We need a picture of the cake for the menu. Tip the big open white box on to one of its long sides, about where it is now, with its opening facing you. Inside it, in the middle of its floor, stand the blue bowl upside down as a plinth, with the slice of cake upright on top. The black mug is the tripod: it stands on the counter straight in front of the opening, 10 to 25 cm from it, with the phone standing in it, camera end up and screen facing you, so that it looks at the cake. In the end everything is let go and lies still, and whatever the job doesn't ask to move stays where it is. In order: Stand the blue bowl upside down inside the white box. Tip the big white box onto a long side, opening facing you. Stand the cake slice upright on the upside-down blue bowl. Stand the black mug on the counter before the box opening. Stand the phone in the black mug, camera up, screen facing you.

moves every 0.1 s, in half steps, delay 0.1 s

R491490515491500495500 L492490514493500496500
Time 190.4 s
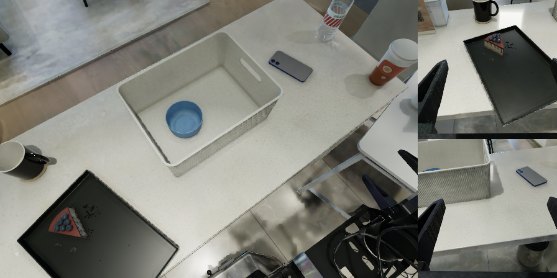C567 R589621288452510587587506548101 L444622199449517584586504551101

R480478532484500492500 L485482528488502493500
R468478551482500491500 L476482542485502491500
R463484560485498491500 L471488550486502489500
R461494563483498489500 L469492554487500490500
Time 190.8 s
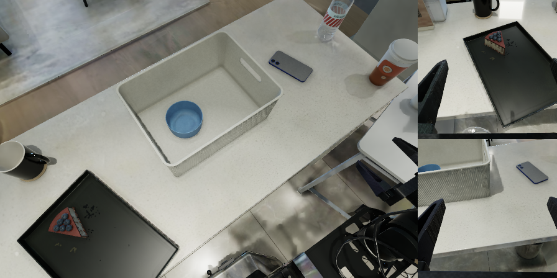C567 R585618295453520586588506547101 L440619205450526582586504551101

R454498559485496491460 L472496556487502490500
R451498557486496492460 L471498558489502491500
R444502548486492492460 L472498556489502491500
R440504540488492493472 L488498558495506490500
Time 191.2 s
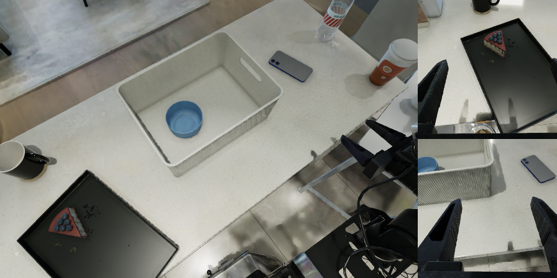C567 R576618307453532582587504549062 L434618215452536580586503550101

R431508532489488491485 L503496563503510488500
R423512525489484491495 L512498564504514486500
R452506517493490496500 L509500539501510491500
R452504517495492497500 L512500541504510490500
